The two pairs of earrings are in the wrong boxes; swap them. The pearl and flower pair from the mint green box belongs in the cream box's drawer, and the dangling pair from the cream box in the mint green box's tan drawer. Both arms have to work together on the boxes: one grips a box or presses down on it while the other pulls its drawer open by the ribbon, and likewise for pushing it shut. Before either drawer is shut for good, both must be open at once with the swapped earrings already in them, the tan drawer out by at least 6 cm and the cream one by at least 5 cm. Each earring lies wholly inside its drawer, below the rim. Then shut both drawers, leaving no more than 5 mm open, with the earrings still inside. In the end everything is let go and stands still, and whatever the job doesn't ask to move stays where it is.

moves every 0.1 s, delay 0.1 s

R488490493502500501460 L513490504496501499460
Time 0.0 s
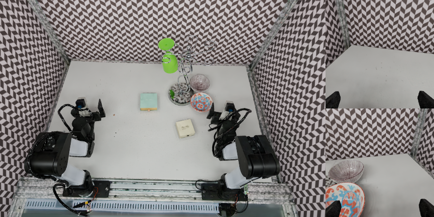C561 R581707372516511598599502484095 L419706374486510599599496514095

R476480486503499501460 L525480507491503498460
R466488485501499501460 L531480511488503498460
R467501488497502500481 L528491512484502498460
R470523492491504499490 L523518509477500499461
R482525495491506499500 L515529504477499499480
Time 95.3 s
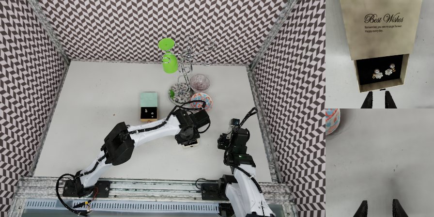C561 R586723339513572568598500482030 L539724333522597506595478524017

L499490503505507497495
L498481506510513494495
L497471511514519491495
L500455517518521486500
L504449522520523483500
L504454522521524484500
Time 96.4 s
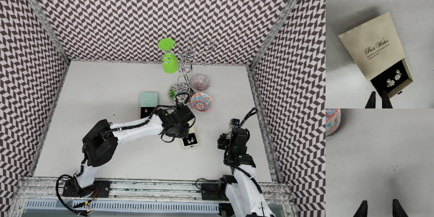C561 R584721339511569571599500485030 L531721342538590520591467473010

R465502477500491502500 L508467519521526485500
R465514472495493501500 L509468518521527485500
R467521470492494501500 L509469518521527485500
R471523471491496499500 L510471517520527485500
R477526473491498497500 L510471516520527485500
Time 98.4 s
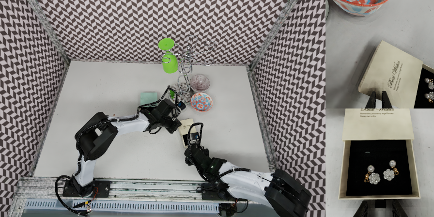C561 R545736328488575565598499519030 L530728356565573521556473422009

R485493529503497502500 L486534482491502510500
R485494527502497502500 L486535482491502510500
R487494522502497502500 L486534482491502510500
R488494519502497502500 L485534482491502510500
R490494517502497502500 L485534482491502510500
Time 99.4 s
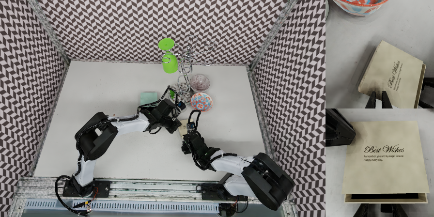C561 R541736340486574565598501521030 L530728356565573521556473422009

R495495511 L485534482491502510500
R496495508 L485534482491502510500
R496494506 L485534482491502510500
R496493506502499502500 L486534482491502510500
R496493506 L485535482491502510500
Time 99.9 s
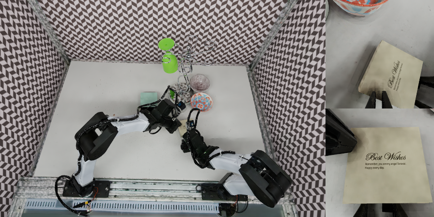C561 R540736341486574566598501521030 L530728356565573521556473422009

R496493506 L485534482491502510500
R496493506 L485534482491502510500
R496493506 L485535482491502510500
R497493505 L485535482491502510500
R497493505 L485534482491502510500
R497494505 L486534482491502510500
R497494504 L485534482491502510500
R497494504 L485534482491502510500
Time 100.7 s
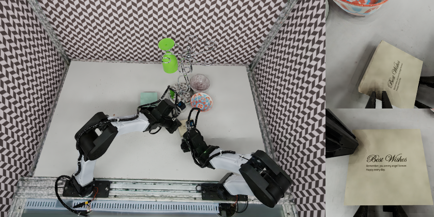C561 R540736342485574565598501521030 L530728356565573521556473422009

R497494504 L485535482491502510500
R498495504 L485535482491502510500
R498495504 L485535482491502510500
R498496503 L485534482491502510500
R497496503 L485534482491502510500
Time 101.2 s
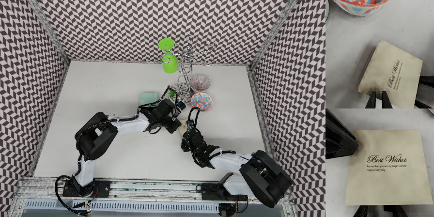C561 R540735342485574566598501522030 L530728356565573521556473422009

R498497502 L487533483491503509500
R498498501 L487531483492502509500
R498498501 L487531483492502509500
R498498501 L487531483492502509500
R498498501 L487531483492502509500
R498498502 L487531483492502509500
R499498502 L487531483492502509500
R499498502 L487531483492502509500
R498498501 L487531483492503509500
R498498501 L487531483492502509500
R499499502 L487531483492503509500
R500494503502501502512 L491517488495502505500
R500490503504500503512 L495503494498501502500
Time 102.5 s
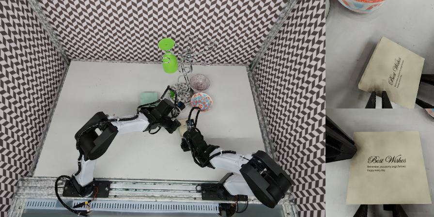C561 R540734343484573566598501521033 L530728356564573521556473422009

R500488501504500503507 L498490498501500499500
R502494499 L499489498
R506501491 L498476496501501498500
R510507483496500496500 L497460495502501497500
R514514477493500494500 L497451495502501496500
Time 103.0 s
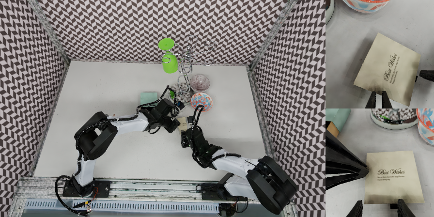C561 R537725346478563574597508522042 L528728356563575522558474423009

R518516471491501492500 L501453498504501494500
R521519467488501489500 L505462500504502494500
R523525469486501488500 L494469501500497497500
R523531474486501487500 L481469502497492500500
R509535477487503485500 L471465510496487502500
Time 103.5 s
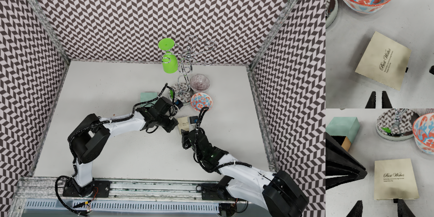C561 R537718343475559577597512523042 L524723354560577521560473425009

R495533477489504485500 L465464518495484503500
R493529479490504486500 L473470517496487502500
R493524488494507488500 L477478517496488502500
R491522495498509488500 L479483516495489503500
R484522498500509488500 L478484519494488503500
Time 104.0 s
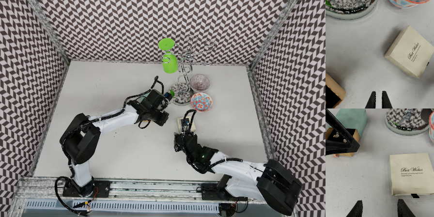C561 R526719341478561576597508521042 L511720360549584525575474439009

R493520497499507490500 L487483516497491501500
R494518501501508491500 L486491516495491503500
R491519504503508491500 L484500516493490505500
R480523505503508490500 L481503520492488506500
R491523501501506490500 L485499515494491504500
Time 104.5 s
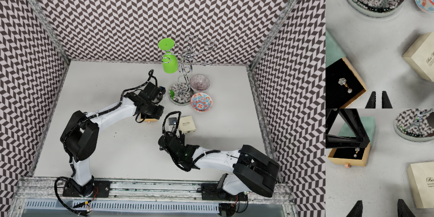C561 R512720344482556581598507516042 L503719368539589524584476452009

R492521504502507490500 L484495516495491503500
R491523506503507490500 L484492518495490503500
R482527508504507488500 L483490524495488504500
R493528503502505488500 L487491518496491503500
R495529505503506488500 L485494518495490504500
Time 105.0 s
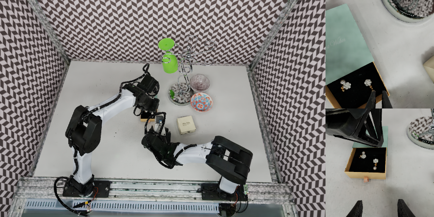C561 R498721349486549586599508512042 L496720376530593523592479466009

R493530508504506488500 L482496519493489505500
R488533509503506488500 L483496523494488505500
R493535507502505487500 L481497524494487505500
R502533504501504487500 L483498520493488505500
R507532503501504486500 L487498518494490505500
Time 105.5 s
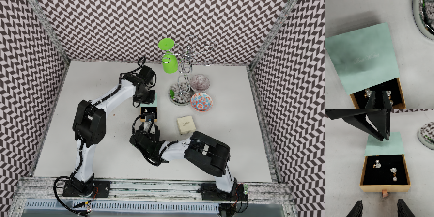C561 R488724355490541591599510506042 L489721386520596520597484481009

R509533501499503486500 L490498514494491504500
R512532498498502485500 L492497506495494503500
R515530496497502485500 L495497504496495502500
R518529494496501484500 L497497504497495502500
R518529494496501484500 L500498507498495502500
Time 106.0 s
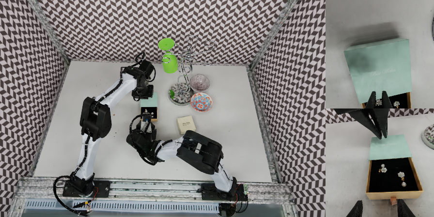C561 R486724357491538592599511505042 L486722390514598516599488489009

R519530493495501484500 L500499508498495501500
R519531493495501484500 L499498508498495501500
R518529493495501485500 L499498507497495501500
R516524493496500487500 L499497506498496501500
R513517494497500490500 L499496502498497501500
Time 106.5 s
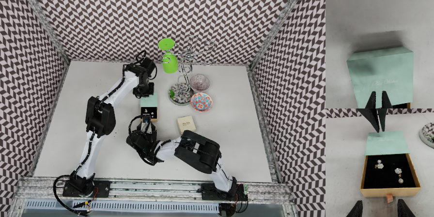C561 R488729357495540592600504504042 L486724395511598515599489494009

R509510495497500493500 L499496498
R504505497498500496500 L500495499
R502502498 L501494500
L501495501
R499499500 L501496500
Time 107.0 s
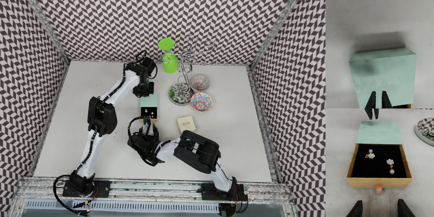C561 R491732355498543590600497504042 L486723394510599514599491496009

R498498500 L501498500
R498498500
R498498500
R499498500
R499498500
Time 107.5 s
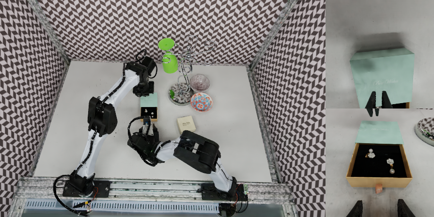C561 R491732355498543590600496504042 L486722394510598514599490496009

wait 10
L501506506501500499500
L501512512
L502505513504501498500
L502495513507501496500
R499504504501500500500 L500502506504501498500
R499510507502500500500 L498513500500501500500
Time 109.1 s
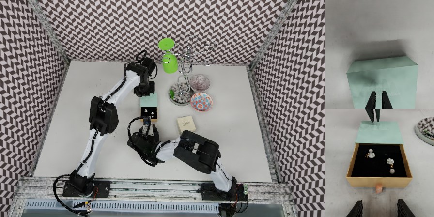C561 R491732355498542591600497504042 L486728397510598514599490497009

R499513510 L496519494496501502500
R501517512502501499500 L493529488492501504500
R502516510502501497500 L492531486491501504500
R502512514 L492531487491501504500
R502507518502501498500 L493530487491501504500
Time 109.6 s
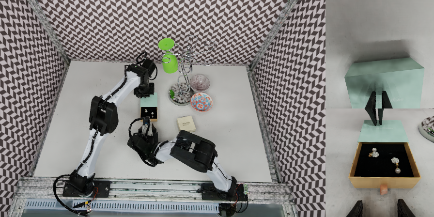C561 R489734356496540591600499505042 L486729397510598514599490497009

R501505526 L493530487491501504500
R499506531 L493530488492501504500
R498507534 L493530488492501504500
R497508534499499498500 L493530488492501504500
R496509534498498497500 L493530488492501504500
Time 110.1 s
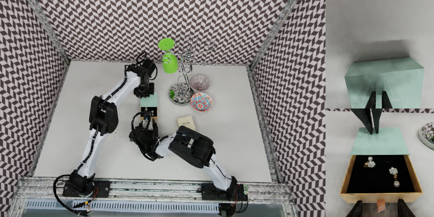C561 R490734366499538592600499502042 L486729397510598514599490497009

R496509533498498497500 L493530488492501504500
R497510524498498497500 L493530488491501504500
R498511520498498497500 L493530488491501504500
R498511518497498497500 L493530488492501504500
R499511516497498497500 L493530488492501504500
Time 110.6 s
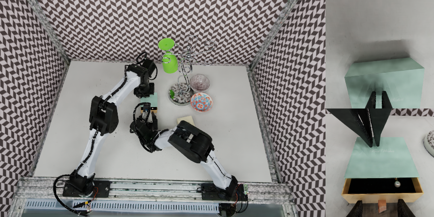C561 R489734375499538592600498502042 L486729397510599514600490497009

R500512516498498497500 L493530488492501504500
R501513514498498497500 L493530487492501504500
R500514512498498497500 L493530487492501504500
R500512510498499498500 L493530487492501504500
R500510508 L493530487491501504500
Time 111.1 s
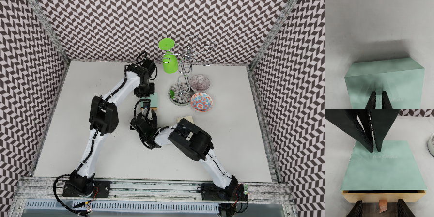C561 R489734378498539592600497503042 L486729397510599514600490497009

R500507507 L492530487491501504500
R500505507499499499500 L493530487492501504500
R500502507 L493530488492501504500
R499501507499499500500 L493530488492501504500
R499501507 L493530487492501504500
R500501507 L493530487492501504500
R500501507 L493530487492501504500
R500501507 L493530487491501504500
R500501506 L493530487491501504500
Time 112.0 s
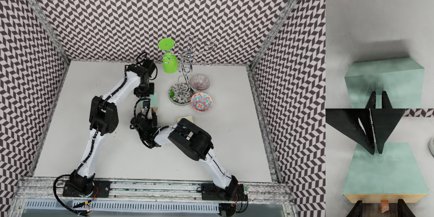C561 R488734379498539592600499503042 L486729397510599514600490497009

R500502504 L493530487492501504500
R500502502 L493530487492501504500
R500502502 L493530487492501504500
R500502502 L493530487491501504500
R500502502 L493530487491501504500
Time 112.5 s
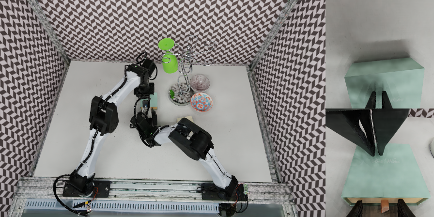C561 R488734380497540592600498504042 L486729397510598514599490497009

R500501502 L493530487492501504500
R500501502 L493530487492501504500
R500502501 L493530487491502504500
L493530486491501504500
L493530486491502504500
L493530486491502504500
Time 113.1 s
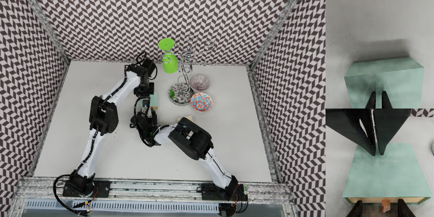C561 R488734380497540592600498504042 L486729397510598515599490497009

L493530486491502504500
L493530486491502504500
R500486494503500503500 L493530486491501504500
R499473488504500505500 L493530486491501505500
R500473481504500505500 L493530486491501505500
R500472474504500504500 L493530486491501504500
R499473471504501505500 L493530486491502504500
R497477467503501504500 L493530486491502504500
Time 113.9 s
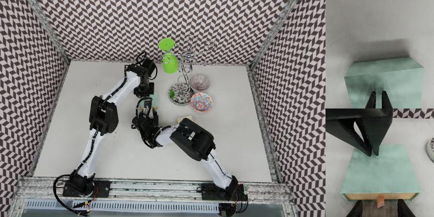C561 R489732378497538592600499504042 L486729397510598515599490497009

R500478465501500503500 L495516491495501502500
R505477465499500502500 L498502496499501501500
R509475465498500501500 L501489501503501499500
R508478472 L501486502503501498500
R514481467496500499500 L500475499504501498500
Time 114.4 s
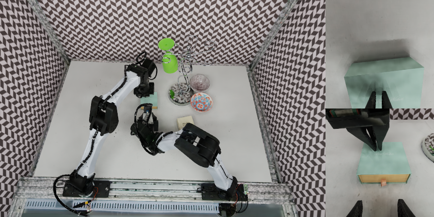C561 R489726368493538592600503506042 L486729397510598515599490497009

R522485460494499498500 L499464497505501497500
R528485453492498496500 L498453495506501497500
R520486463495498498500 L498454496506501497500
R521488465494497498500 L496462488506506497500
R527494463493497497500 L495473481507510496500
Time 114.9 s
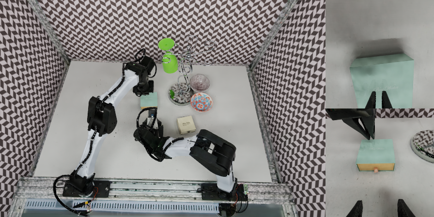C561 R495719357492543590600505507042 L486722396512598518599489496009

R535496456491496495500 L494480474507514496500
R525494465493497497500 L499479487509511495500
R526496467493496498500 L507477493512513494500
R531500466492496497500 L510479490513514494500
R540503459491495495500 L509483480512516494500
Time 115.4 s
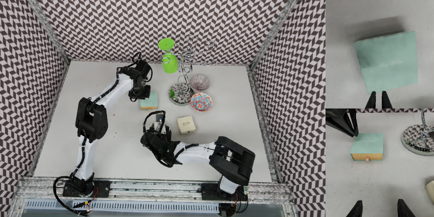C561 R505717347490550586599504510042 L482721387515597518598488484009

R529500467493496496500 L510480486510513494500
R529501469493496497500 L517478489512514493500
R534506469492496496500 L520479490512515493500
R544509464491495495500 L521484481511517494500
R534506471493496495500 L518483486510514495500
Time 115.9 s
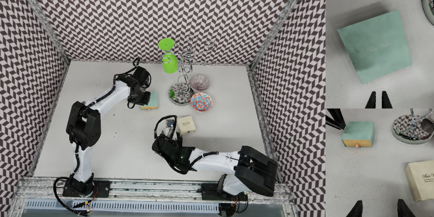C561 R517715338487556582599504513042 L485720379522595521594486469009

R534507473493496495500 L520482488510514494500
R537512473492495494500 L522482490511515494500
R547515470491495494500 L525483486511517494500
R537512476493496495500 L521483489510514494500
R537515480492496494500 L526482489510515493500
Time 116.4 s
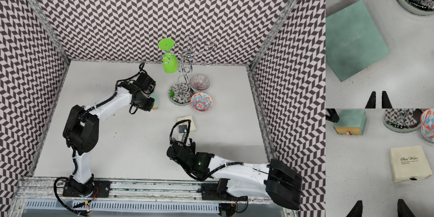C561 R529714330482560578598507517042 L492720374528593523587485453009

R542521482491495492500 L529482489511517493500
R542522482492495491500 L528483489511516493500
R537520483493494492500 L532493488509519494500
R531521486493494492500 L534502489508520495500
R527522488493495492500 L530504492507517495500
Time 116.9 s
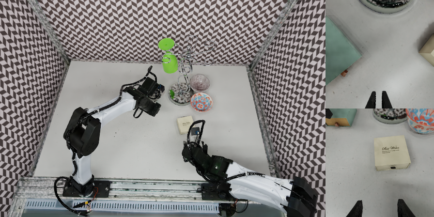C561 R541717328482565574598507518042 L502719370536590523577485438009

R518518488494495493500 L535506492508520495500
R509515488495494494500 L539506492508522495500
R507518489495495492500 L545504494510524494500
R508521489494497491500 L550500496511526492500
R509520490494498492500 L553494503513527490500
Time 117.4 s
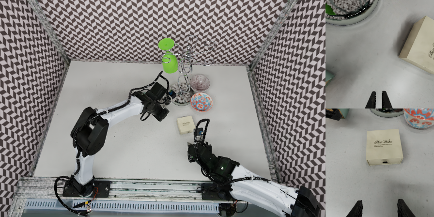C561 R543718327482567572598505520042 L513724366543588519561487422009

R508517490496498493500 L552491507513526490500
R507512491497498496500 L539490506511520491500
R508511492498498496500 L534491506510519492500
R507510492498498496500 L530493505508517493500
R507510492498499496500 L531493507508517493500
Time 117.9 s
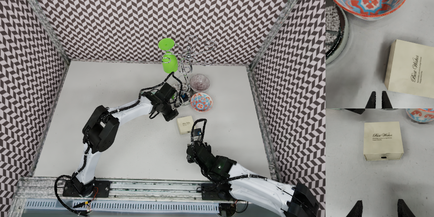C561 R544722326484571569598501521042 L528724369554583516539492408009

R506507493498499497500 L527494503507515494500
R504504496 L522495501506514495500
R502502497 L519494501505512495500
R501501498 L517494502504511495500
L515496500504510496500
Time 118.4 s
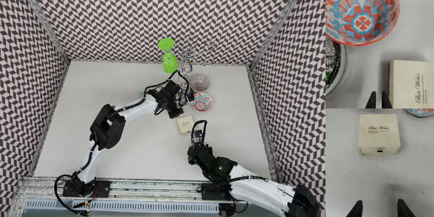C561 R546723325486572568598499521042 L535725372558580513527496404009

L514497500503509496500
L513497500503509497500
L513496500503509497500
L510495499502507497500
L507496497501506497500
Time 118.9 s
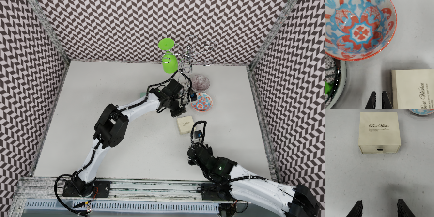C561 R546724325486572568598499522042 L538725374560579512521499402009

L505496496501504497500
L505496496501504497500
L505496497501503497500
L505496497501503497500
L504496498501503498500
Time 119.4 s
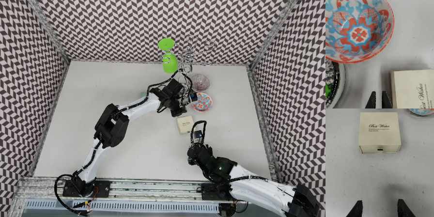C561 R546724325486572568598499522042 L538725373561578510519498402009

L503497498501502498500
L503497499
L502498499
hold
hold
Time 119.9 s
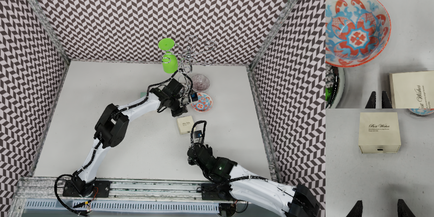C561 R546724325486572568598499522042 L539724373563577510517499401009

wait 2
L499498500
L499498501
L499497501
L500497501
L500498501
L500497501
L500498501
L500498501
L500498501
L500498500
L500498501
L499506500
L498513500
L498520500
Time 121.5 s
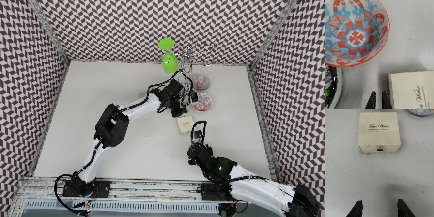C561 R546723325486572568598499521042 L539725372563577509517498401009

L497524501
L499514500502499499500
L501505498503499498500
L500503495
L502497493502499498500
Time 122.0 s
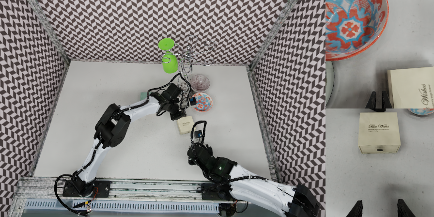C561 R546723325486572568598499521042 L538732370562578509517498401009

L503491493503499498500
L503490492503499498500
L502492491502499498500
L501494491
L501494495
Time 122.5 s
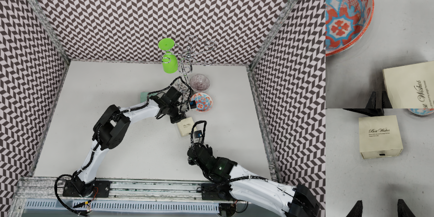C561 R546723325486572568598499521042 L538732367563577509516499401009

L501494498
L500481504503498498500
L499468508503498498500
L499457508504498497500
L499450508504498498500
